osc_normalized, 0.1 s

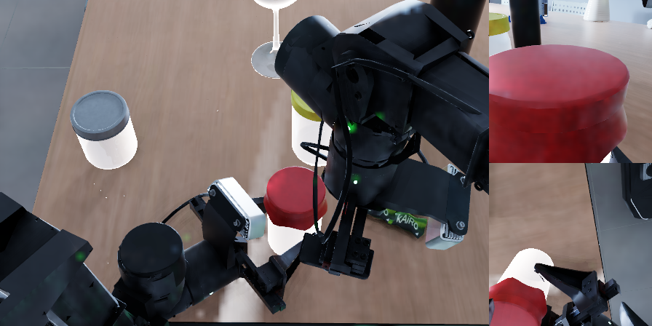R 327 -48 146, 3 7 -100, -97 24 -1, 86. L 387 1 52, 59 -80 -7, -80 -59 1, 63. Camera -1 5 705, 58 6 -81, 4 -100 -5

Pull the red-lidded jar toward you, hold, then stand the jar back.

[0.004, -0.008, -0.001, 0.000, 0.000, 0.000, -0.99, -0.073, -0.056, -0.008, 0.002, 0.001, -0.064, 0.48]
